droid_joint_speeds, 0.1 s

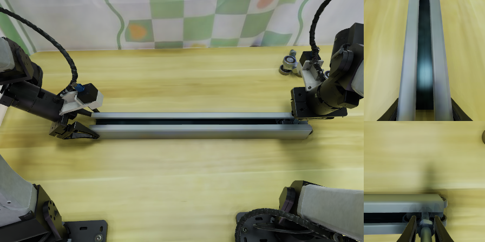R joints -21 69 39 -40 -4 -19, 240 -307 70, 35 -5 -93, -3 -100 5, 25. L joints 15 105 53 -54 43 113, 252 177 26, -3 -71 -70, -100 3 1, 55. Camera -87 -3 554, 54 -4 -84, -5 -100 2

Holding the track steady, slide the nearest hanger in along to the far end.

[0.00, 0.00, 0.00, -0.01, 0.00, 0.00, 0.58, 0.00, 0.00, 0.00, 0.00, 0.00, 0.00, 0.86]
